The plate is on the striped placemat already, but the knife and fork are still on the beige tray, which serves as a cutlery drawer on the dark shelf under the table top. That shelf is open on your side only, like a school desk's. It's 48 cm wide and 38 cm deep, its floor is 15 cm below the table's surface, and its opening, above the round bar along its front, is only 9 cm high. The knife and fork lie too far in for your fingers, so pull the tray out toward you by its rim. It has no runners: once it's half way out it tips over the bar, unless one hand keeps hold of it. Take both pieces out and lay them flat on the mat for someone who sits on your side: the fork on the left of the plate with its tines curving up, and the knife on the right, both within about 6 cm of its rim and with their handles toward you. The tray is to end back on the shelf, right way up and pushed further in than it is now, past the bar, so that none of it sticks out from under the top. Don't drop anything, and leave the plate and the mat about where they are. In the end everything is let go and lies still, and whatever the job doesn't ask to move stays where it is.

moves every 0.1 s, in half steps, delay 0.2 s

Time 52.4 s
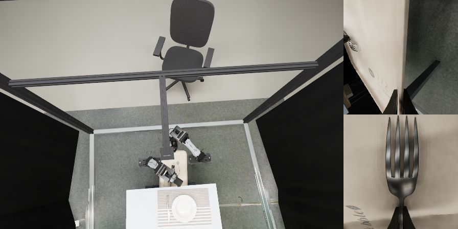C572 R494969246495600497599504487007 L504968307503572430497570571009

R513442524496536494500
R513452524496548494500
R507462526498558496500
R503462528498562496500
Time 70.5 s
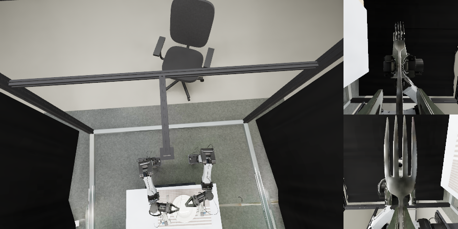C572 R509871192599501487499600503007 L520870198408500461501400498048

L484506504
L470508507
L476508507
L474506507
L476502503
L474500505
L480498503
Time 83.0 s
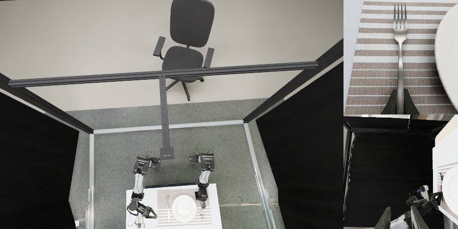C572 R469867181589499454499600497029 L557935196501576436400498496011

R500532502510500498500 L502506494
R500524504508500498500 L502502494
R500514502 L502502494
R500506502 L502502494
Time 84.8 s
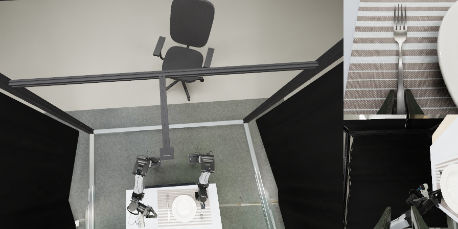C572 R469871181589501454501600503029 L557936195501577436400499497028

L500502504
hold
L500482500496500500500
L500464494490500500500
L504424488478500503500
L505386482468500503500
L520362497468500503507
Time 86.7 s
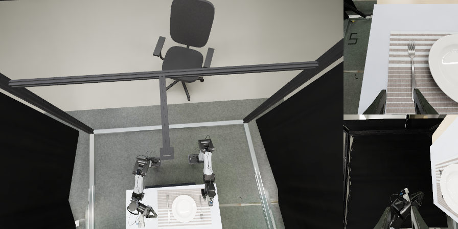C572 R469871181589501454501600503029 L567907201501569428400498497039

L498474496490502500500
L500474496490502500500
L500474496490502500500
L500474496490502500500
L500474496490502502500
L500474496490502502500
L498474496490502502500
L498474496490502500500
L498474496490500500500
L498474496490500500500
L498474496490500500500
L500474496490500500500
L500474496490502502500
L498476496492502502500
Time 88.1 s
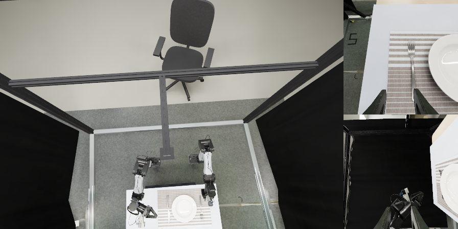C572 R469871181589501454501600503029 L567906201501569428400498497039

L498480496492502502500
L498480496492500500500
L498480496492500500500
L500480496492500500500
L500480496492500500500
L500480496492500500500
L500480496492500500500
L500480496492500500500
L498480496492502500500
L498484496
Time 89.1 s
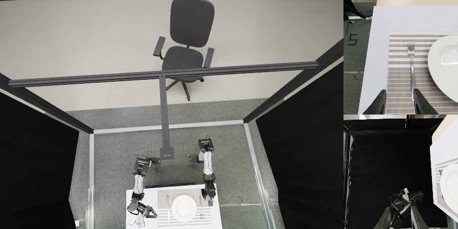C572 R469871181589501454501600503029 L567905201501568427400498497039

L500490498
L498494498
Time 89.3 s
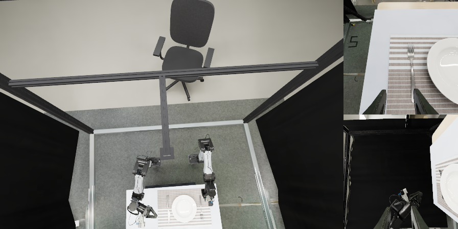C572 R469871181589501454501600503029 L567904201501567426400498497039

done
